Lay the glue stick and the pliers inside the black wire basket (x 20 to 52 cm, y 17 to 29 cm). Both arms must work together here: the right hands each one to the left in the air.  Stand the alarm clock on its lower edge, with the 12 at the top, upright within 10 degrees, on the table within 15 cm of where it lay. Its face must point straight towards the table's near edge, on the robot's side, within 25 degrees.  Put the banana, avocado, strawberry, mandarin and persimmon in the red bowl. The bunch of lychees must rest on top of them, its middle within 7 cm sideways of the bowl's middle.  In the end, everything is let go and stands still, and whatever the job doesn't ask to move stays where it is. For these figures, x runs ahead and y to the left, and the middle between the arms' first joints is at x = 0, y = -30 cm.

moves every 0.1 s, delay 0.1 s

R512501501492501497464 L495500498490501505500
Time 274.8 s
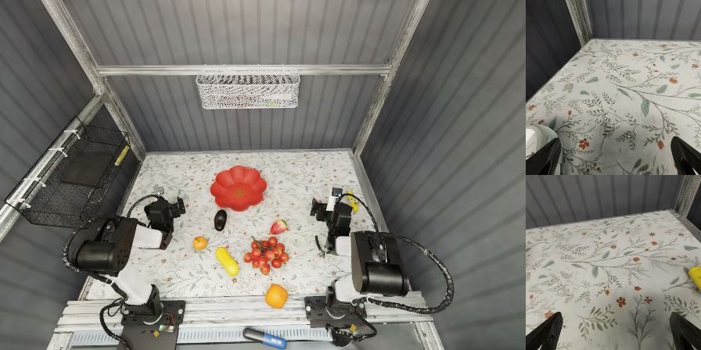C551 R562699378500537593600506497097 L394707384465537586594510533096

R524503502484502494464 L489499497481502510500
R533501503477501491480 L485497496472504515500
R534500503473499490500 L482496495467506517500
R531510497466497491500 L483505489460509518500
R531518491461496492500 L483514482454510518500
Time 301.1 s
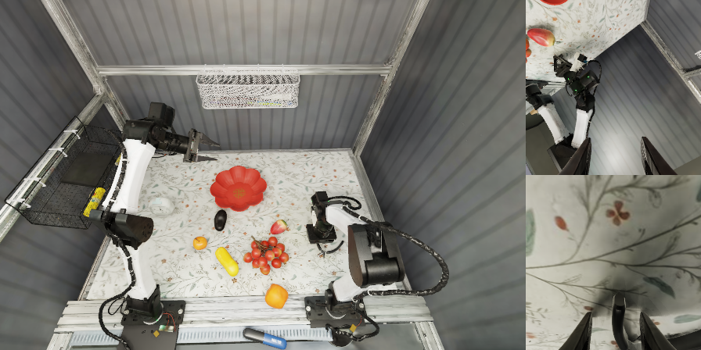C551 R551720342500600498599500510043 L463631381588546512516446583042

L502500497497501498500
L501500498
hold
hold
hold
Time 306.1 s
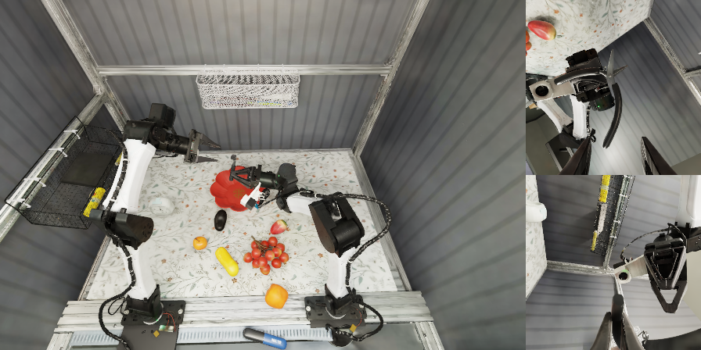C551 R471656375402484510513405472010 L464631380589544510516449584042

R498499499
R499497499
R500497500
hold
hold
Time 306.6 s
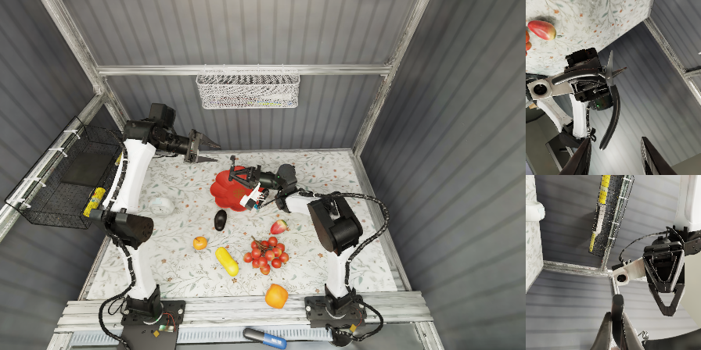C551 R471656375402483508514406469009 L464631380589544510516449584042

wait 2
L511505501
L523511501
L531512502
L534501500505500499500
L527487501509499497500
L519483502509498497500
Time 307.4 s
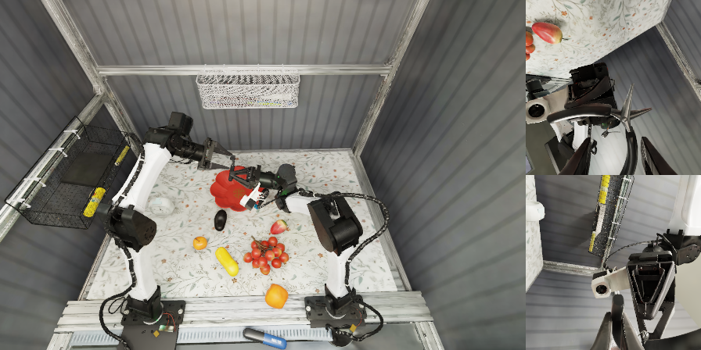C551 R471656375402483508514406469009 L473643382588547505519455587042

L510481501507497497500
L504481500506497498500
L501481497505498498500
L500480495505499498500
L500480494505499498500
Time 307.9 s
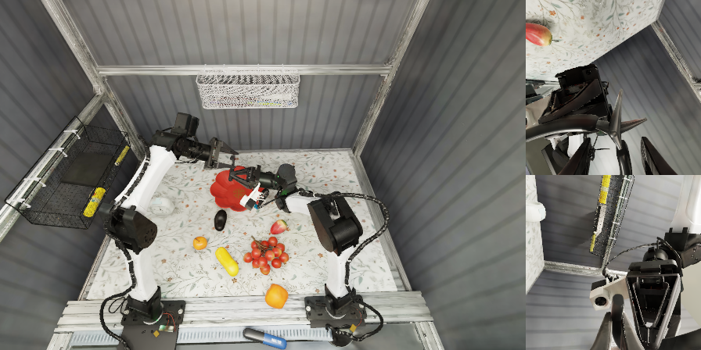C551 R471656375402483508513406470009 L477643384589546508517452586042

L499481493504499498500
L500483494504500498500
L500489496
L501497499
L501502501
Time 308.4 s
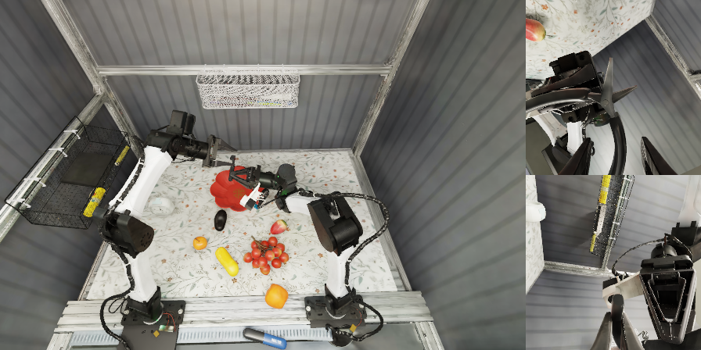C551 R471656375402483508513406470009 L477638382589544511516448584042

L501502501
L500502501
L500502501
L500502501
L500502501
L501502501
L501502501
L501502501
L500502501499500500460
L500502501499500500460
L500502501499500500480
L500502499497500500490
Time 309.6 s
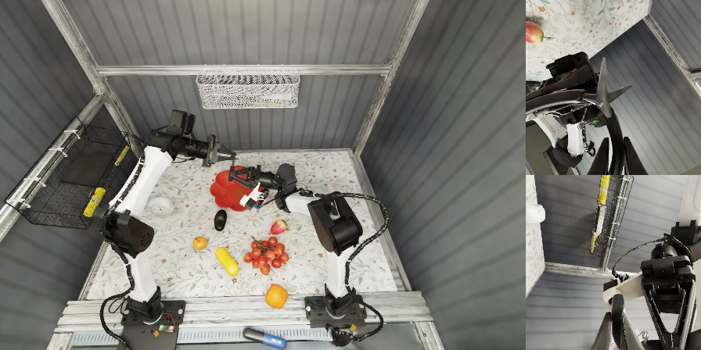C551 R471656375402483508514405471010 L477637382589544511516446583011

L500502498497500500491
L500502498497500500491
L500502498497500500491
L500502498497500500491
L500502498497500500491
L500501498
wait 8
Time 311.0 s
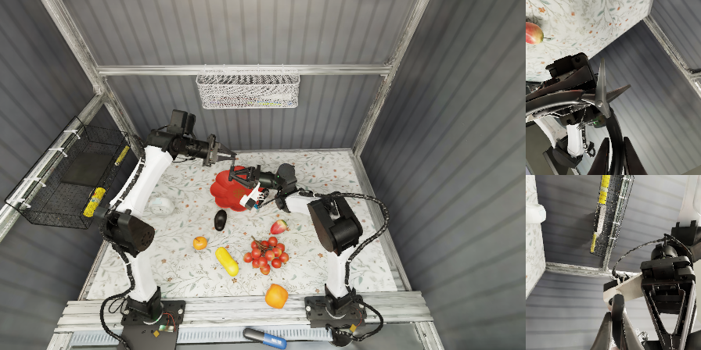C551 R470656375402484508513405472009 L477638383589544511516446583011

hold
R500500500502500501523
R500500500502500501523
R500501501499500501518
R500504502493500500500 L501496506508500500491
R499506503491500499500 L501495508511500500491
R499507503491499499500 L501495508511500500491
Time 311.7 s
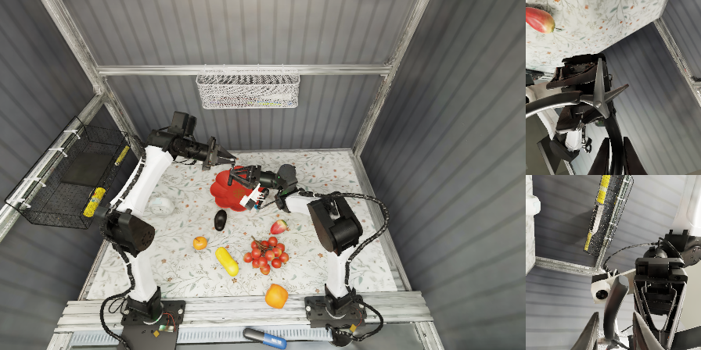C551 R471654374402481507515409462030 L477639380589545507515456589010

R499507502492499499500 L501496507509500501491
R499506502493500499500 L500497504507500501491
R515509501494500498500 L499498503505500501491
R532512500494500498500 L499498502503500501491
R539517486484500493500 L487493499504499502491
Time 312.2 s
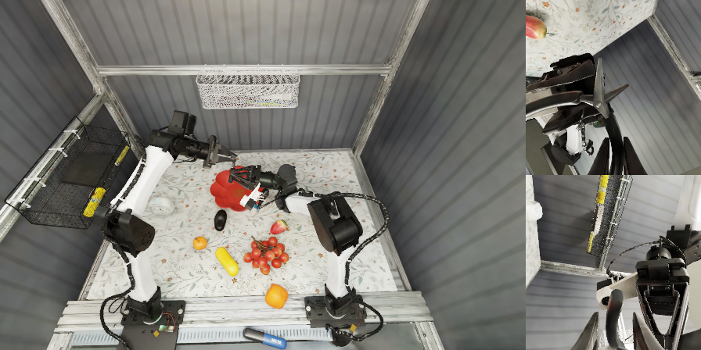C551 R472656375402483508514406470030 L477639382589544509516450585010

R543514474476501489500 L476488497506499503491
R532510460474499487500 L457483492518497509491
R524512457474498485500 L439478488529495516491
R518525460473498483500 L423477481538496524491
R516537462472498480500 L416477476542498529491
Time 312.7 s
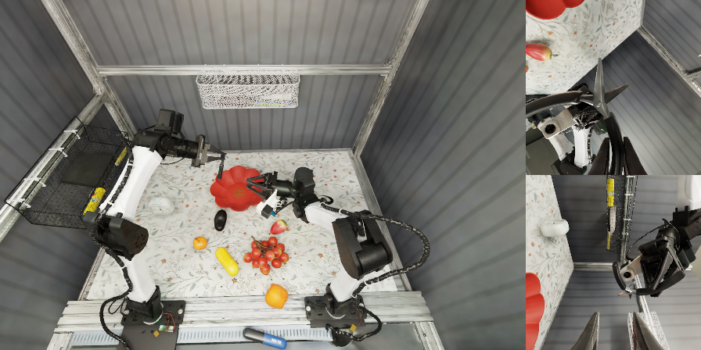C551 R486658365401498516502400495030 L465635382585549521519436574010

R516540461472499479500 L412486476541500535491
R517539460474499479500 L411497478537501539491
R518539457475499477500 L411503479531503543491
R518539454476498476500 L411505479527505545491
R519538449476497473500 L410505477523507548491
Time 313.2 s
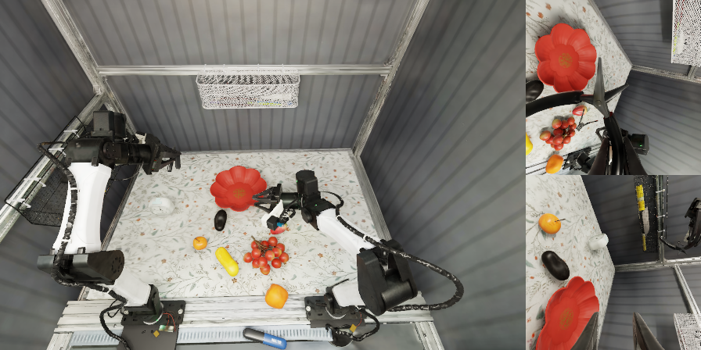C551 R492666351404525514479406526030 L431628374560560553548420537010

R520533444477496471500 L411502474521508551491
R523535432477494465500 L412500472518511553491
R528539423476493459500 L414499470514512555491
R533543415476492453500 L414504471506514556491
R538545411477491450500 L414508473499515557491
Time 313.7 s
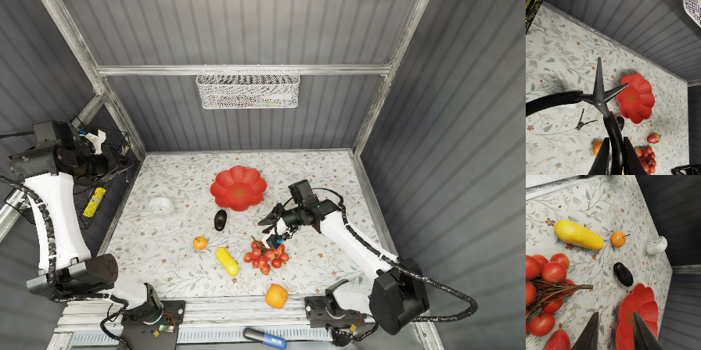C551 R498677330422563499445432548030 L394630366523571566588456518010

R541542416480490451500 L416516474490516554491
R542538423483491453500 L417523477484517552491
R540530437487493460500 L429535482477517542491
R536526446489494465500 L439543485473516534491
R528518466492498476500 L457546490473513520491
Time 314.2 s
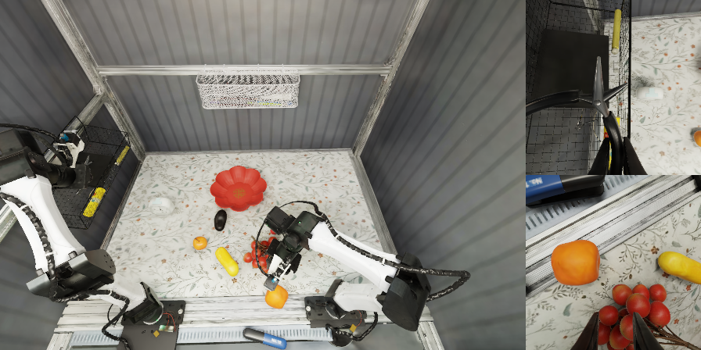C551 R507690302468592476412480544030 L364637357486581556599515502010

R521512479494500484500 L468546493475510510491
R514507489495501491500 L477537494483505504491
R510504491495500494500 L484532493490502502491
R508503491495500496500 L490519492495500501491
R507503490494499496500 L493507495
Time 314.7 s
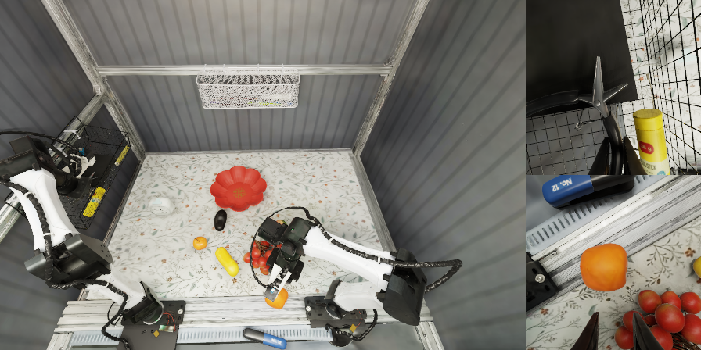C551 R511693297481595475410494544030 L354653356483591537596524485010

R506502491495499497500 L495496496
R504502493496499499500 L496497495
R501500494497499500500 L497497494
R499499496 L497497494
R498498498 L498498495
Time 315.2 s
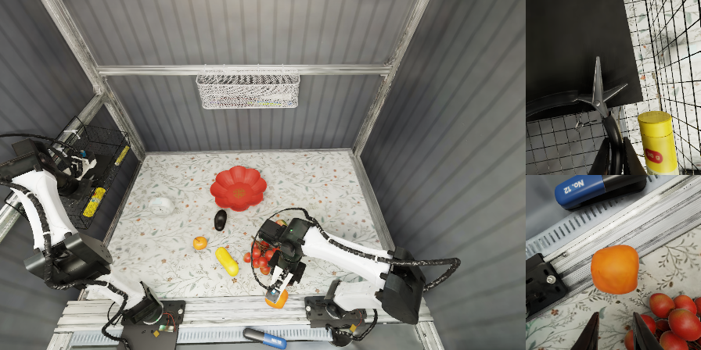C551 R514694295485595471410500544030 L353654356482591537596525485010

R498498499 L499498497
R498499500
hold
hold
hold
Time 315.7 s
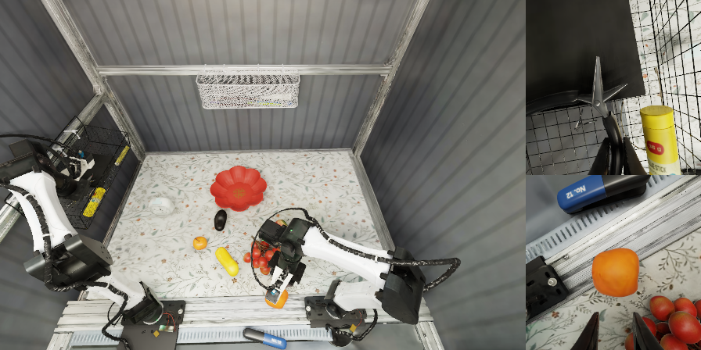C551 R513694294485594470410500544030 L353653355481591537596526486010

hold
R499501500501500501540 L500501500500500500519
R498503500501500501540 L500501500500500500519
R498504500501500501540 L500501500499500500515
R498504499500500500527
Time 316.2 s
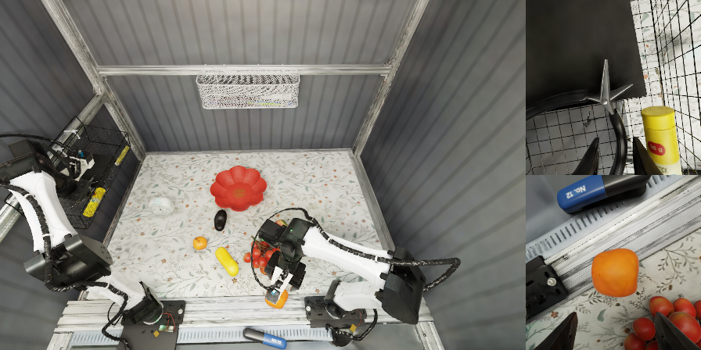C551 R513694295485594470410499544074 L353653355480591538595526486027

R497517495500501500518 L506486499500500500500
R495530491500501500505 L512471499
R493541488 L520456501511501506500
R488544490 L528455503520502511500
R485537494502503503500 L541457503519503509500
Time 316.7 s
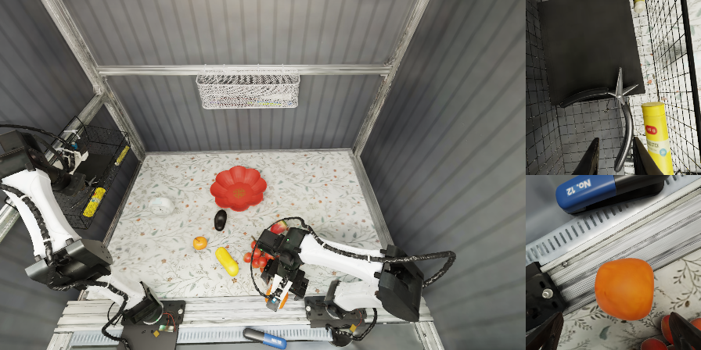C551 R514703290488594468409502541095 L355643355476586544594533488027

R484531497503504504500 L545443508520504508500
R486518501503504504500 L544447517515505504500
R489509503502504504500 L543465519508505500500
R492504504502503502500 L542496518500506496500
R496503502501503501500 L540517518495506495500
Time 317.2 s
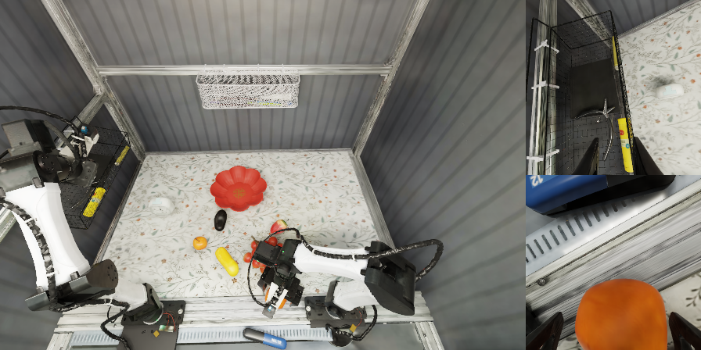C551 R511712288486594469409500542095 L374622358474571566589545488027

R498503501 L536537520491506494500
R499502501 L534547522489507495500
R500502501 L529558526488508496500
L526563529488510498500
L519569532489510499500
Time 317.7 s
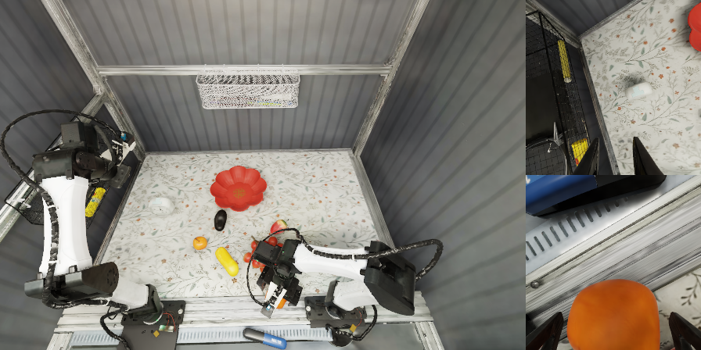C551 R510712289484594470410499544095 L390640365487582555589534470027

L514572534490511499500
L505571536492511500500
L500568536494512500500
L493555534497512499500
L487544532499512499500
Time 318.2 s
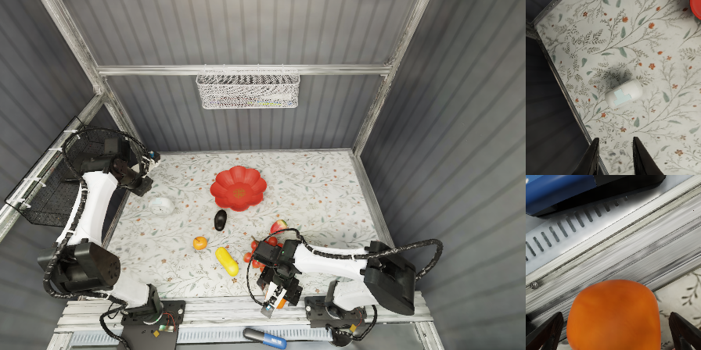C551 R510713289484594470410499544095 L392669372493591541585527455027

L488526524501509499500
L496515516501507499500
L504507509501506499500
L506506506500505498500
L506507504499504498500
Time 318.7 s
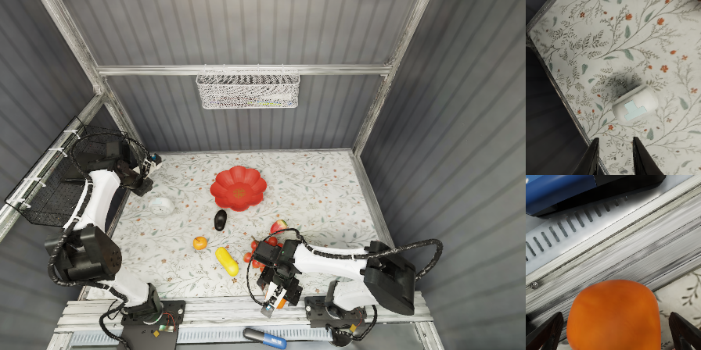C551 R510713289484594470410499544095 L388676378495590542582528450027

L506507503498503498500
L504507503498502498500
L503506502
L502503501
L502499501
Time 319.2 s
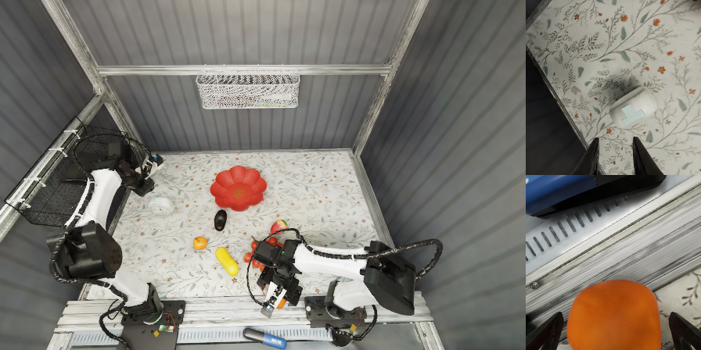C551 R510713289484594470410499544095 L389678379498591541581526448027

hold
hold
R500500500500500500460
R500500500500500500460
R500500500500500500460
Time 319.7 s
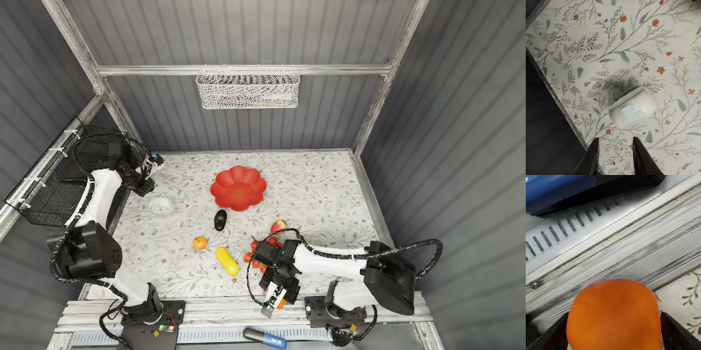C551 R510713289484594470410499544070 L389678379498591541581525448027

R500500500500500500460
R500500499500500500460
R500500499500500500460
hold
hold
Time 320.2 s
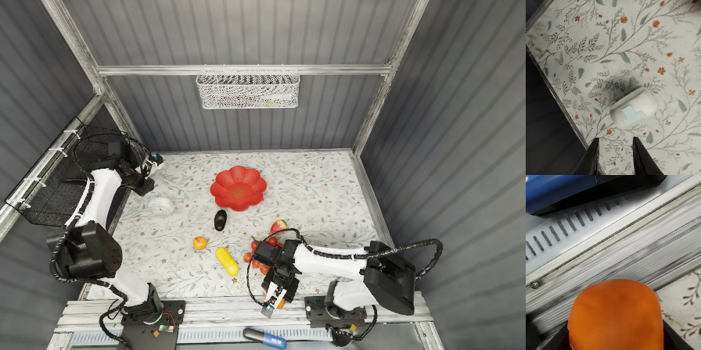C551 R510713289484594470410499544062 L389677380498591542581526448027

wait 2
R500490501
R501480503
R501462508501505500490
R497446514502509501490
R496438526502517500490
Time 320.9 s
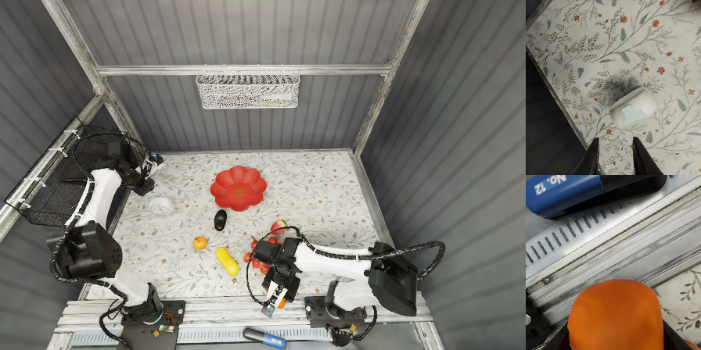C551 R510707289485594471411500545062 L389677379498591541581525448027

R498437535502524496490
R497445550501532494490
R495451559500536493490
R492464570499540493490
R488471574500541494490
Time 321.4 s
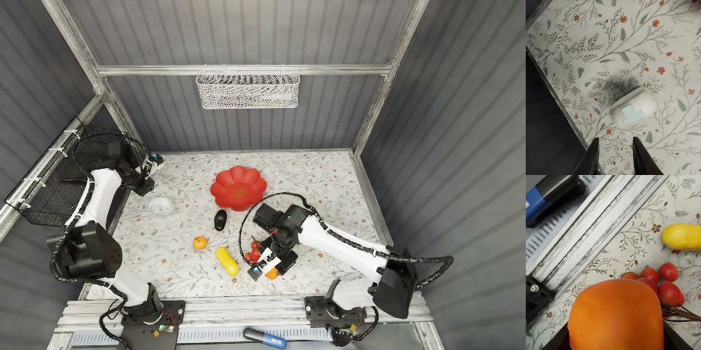C551 R504685308477595481431497572062 L389677379498591541581525448027

R485479578501541496490
R482484581501542497490
R481491584502543499490
R479495586502544500490
R479501587503545501490
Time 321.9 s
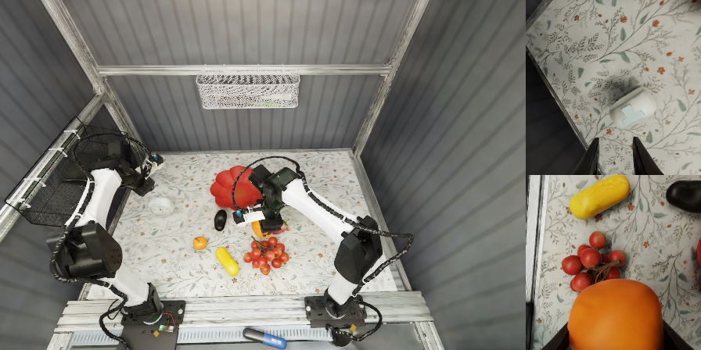C551 R496679339476597493476501597062 L389677379498591541581525448027

R477504589504545503490
R477511590504546504490
R477516590505547505490
R478524586505547506490
R479530582506546507490
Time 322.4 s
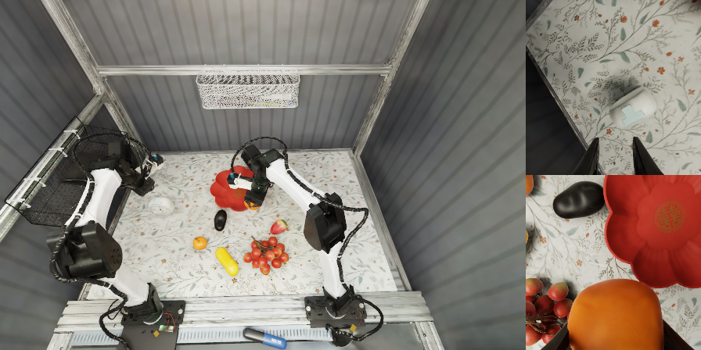C551 R486686371477597507529500596062 L389677379498591541581525448027

R483535569506542507490
R486537559507538507490
R489534544507528507490
R491531536508520506490
R493527527507513505490
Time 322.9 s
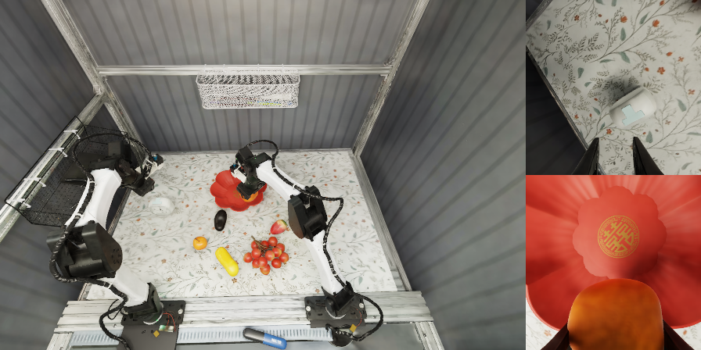C551 R481703390480596518566499575061 L389677379498591541581525448027

R494524523506508504490
R495515520505505503490
R497507517505503503490
R498502515505503502490
R498500514505502502490
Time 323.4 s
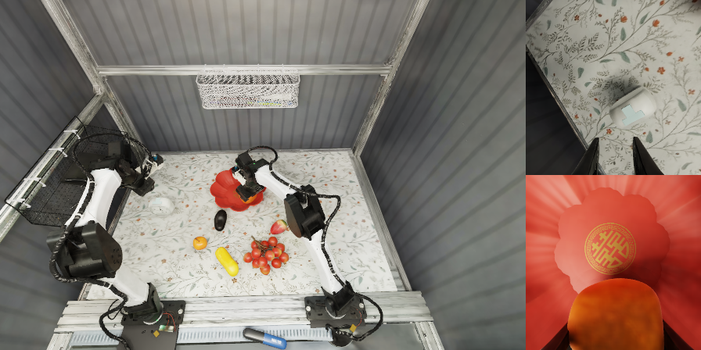C551 R479710393480596521571500570061 L389677379498591541581526448027

R499500513504502502490
R500500512504502502490
R500500510503502501490
R501501508
R502502505
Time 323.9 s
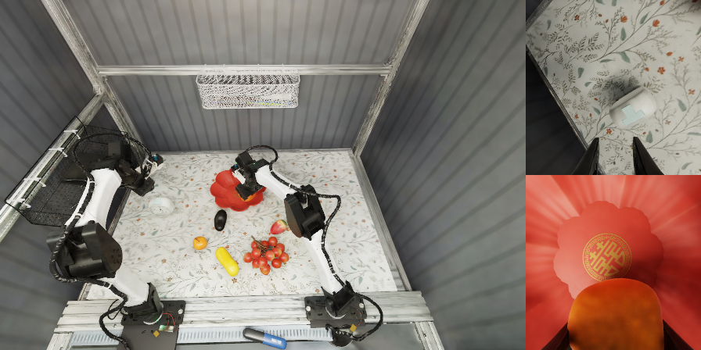C551 R479710395478594525572499569061 L389677379498591541581526448027

R501501503
R500498502
R499497501
R498497501
R499497501
R499497501
R498497501
R499497500
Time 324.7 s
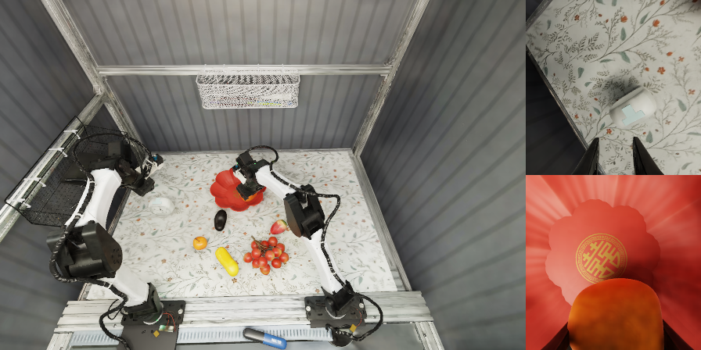C551 R479711396479595525573498568061 L389677379498591541581526448027

R499498500
hold
hold
R500500499500500500524 L512505490498508501540
R500500499500500500524 L525509481497515501540
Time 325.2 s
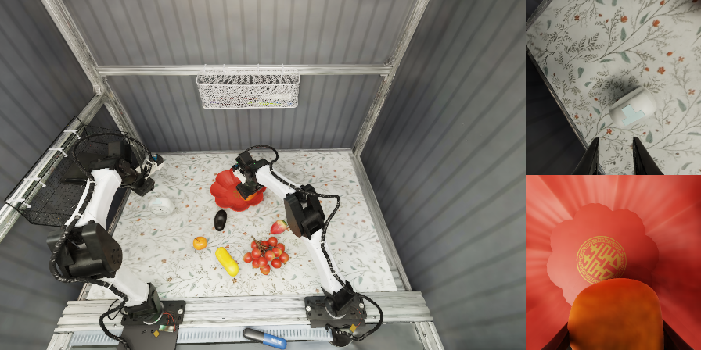C551 R479710396479594525573498568062 L389677379498591541581526448037

R500500499500500500521 L543516466494528501535
L554517456492537501515
R504486495 L562516450492547500508
R507472491 L566518446491553499500
R513461484499492497500 L567522442490557499500
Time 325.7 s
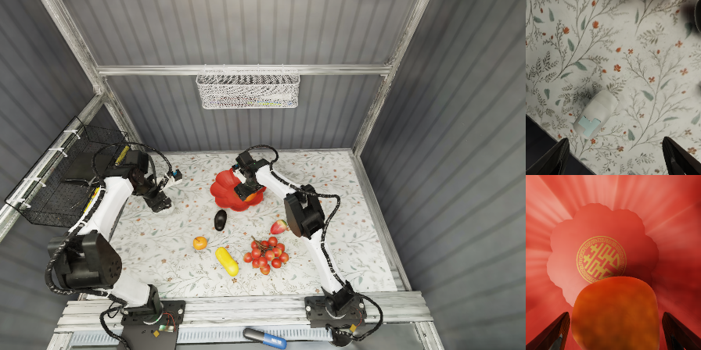C551 R479710396479595525573498568083 L406684368509594532555521420081

R517449479500485495500 L567523440489559498500
R525449473501472492500 L567522439489560497500
R532457467501462490500 L565521438489559496500
R542474457498451488500 L564521437489558495500
R548490447495444487500 L561522437488556495500
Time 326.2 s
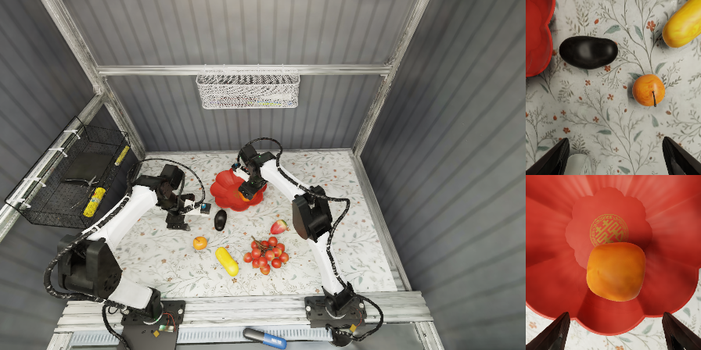C551 R486698389482596521554492583083 L433692350523597507486511402081

R551500440493439488500 L556523440487550495500
R550502438493436491500 L550524443487544496500
R546500440494438496500 L541520449488535496500
R543498444494441499500 L534517454489528496500
R537497449494448502500 L519511468491517497500
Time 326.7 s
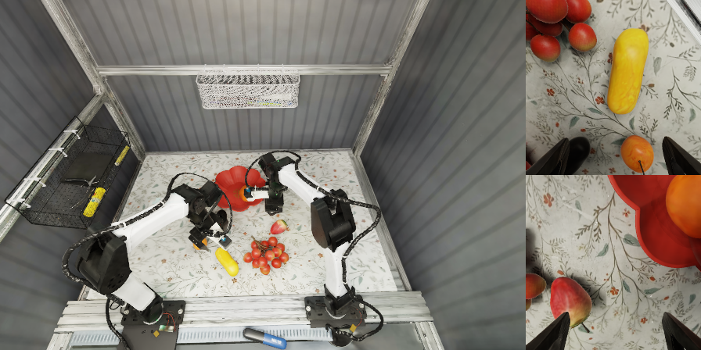C551 R507699369488599503490496599083 L456699332523596484432504427081

R533497454494455503500 L508507480493509498500
R520497465495468504500 L500504487494504498500
R510496475496479504500 L498503490495502499500
R502495483497488503500 L498503489495502499500
R500496484496493503500 L498503490495501499500
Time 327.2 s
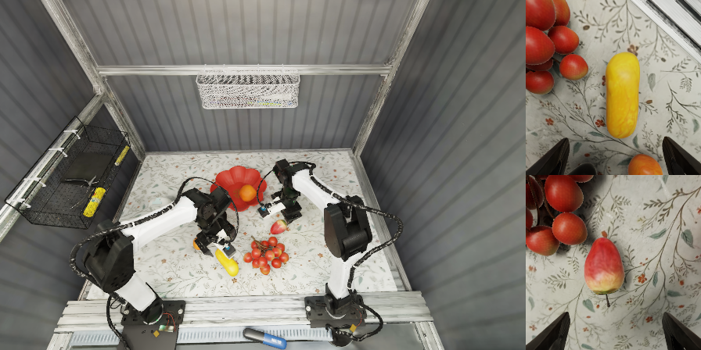C551 R518699359488599496451498587083 L461701328522595479425503434081

R501496485496496502500 L497503490495501499500
R501496485496497502500 L497502492496501500500
R501496487496498502500 L498501495
R501497490497499501500 L497500497
R500499494 L497500498
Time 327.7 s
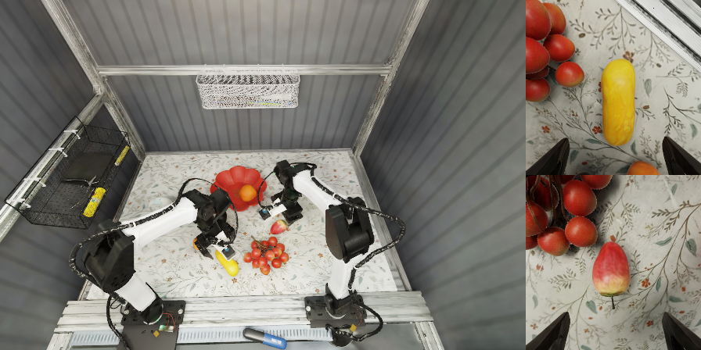C551 R518698356486599493447498585083 L461701326523594475424502435081

R501501497 L497500498
L498501499
hold
hold
hold
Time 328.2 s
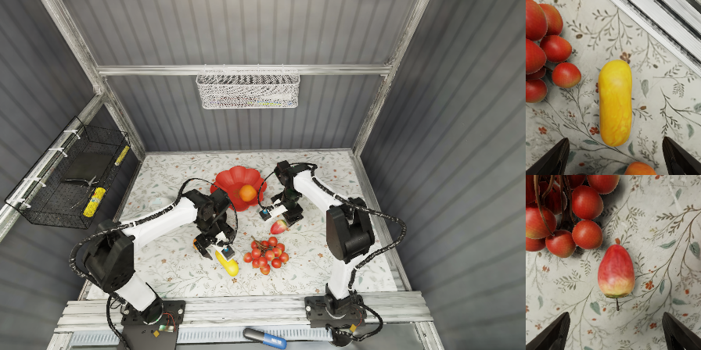C551 R518698355486599491447500585083 L460701325523594474424501435081

R498516500 L502515497
R496531500 L505529494
R494541500 L509539493
R491543504 L515539496503500498500
R489539508503501501500 L518531500505500496500
R488535508 L519525504505499495500
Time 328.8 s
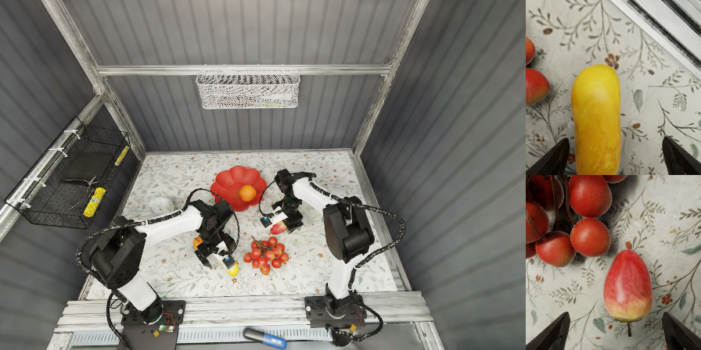C551 R519708353487599489447502585083 L459714320519593470423494436081

R490523508 L517514507505499495500
R492514507 L514506508505499496500
R493508506 L511501506504499496500
R494508504 L509499504503499497500
R495508502 L508499503503500497500
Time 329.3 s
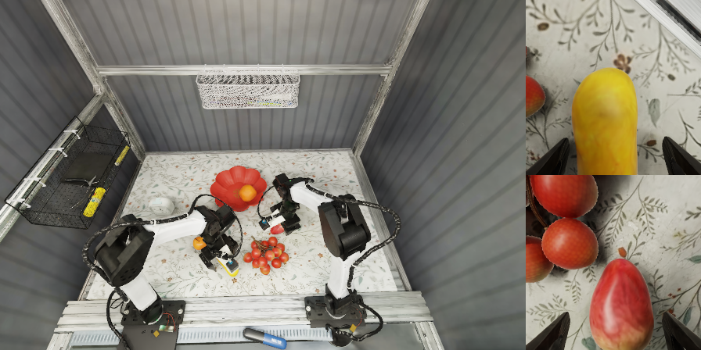C551 R517714354485599492447499585083 L461719321520594472424497435081

R496508501 L508499503503500497500
R497506501 L507498503502500498500
R498504501 L504498502
L503498502
L502498501
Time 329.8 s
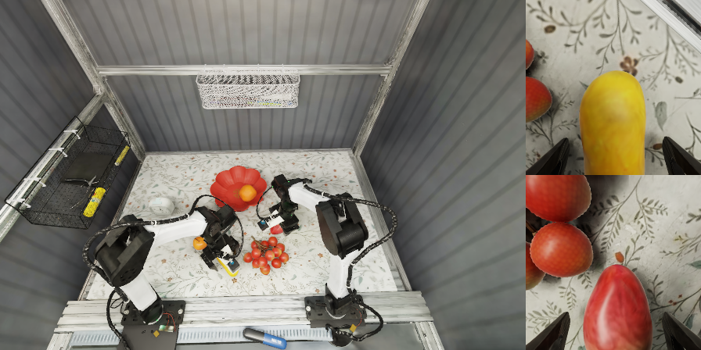C551 R516716354486599492447499585083 L463719321522594473424499435081

L502498501
L501498501
L501498501
L501498501
L501498501
L501498501
L501498501
L501498501
L501498501
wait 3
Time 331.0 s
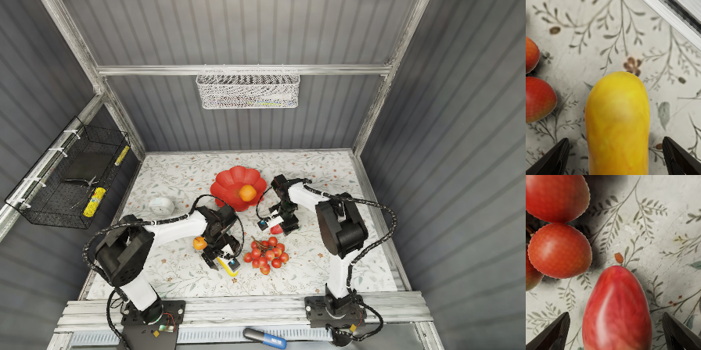C551 R516716354486599492448500585083 L463719321522594474424500435081

hold
L499500500500500500460
L499500500500500500460
L499500499500500500460
L499500499500500500460
L499500499500500500465
